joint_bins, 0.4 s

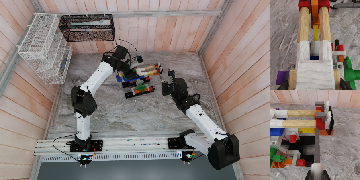R joints 19 59 40 -10 -1 8, 328 -189 195, 82 30 -49, 27 -95 -12, 16. L joints -29 118 115 -53 27 37, 412 -17 204, 20 -64 -74, -96 -27 -3, 66. Camera -148 -5 966, 49 0 -87, -2 -100 -1

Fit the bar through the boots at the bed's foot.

128 129 129 128 128 128 0 127 128 128 128 128 129 244
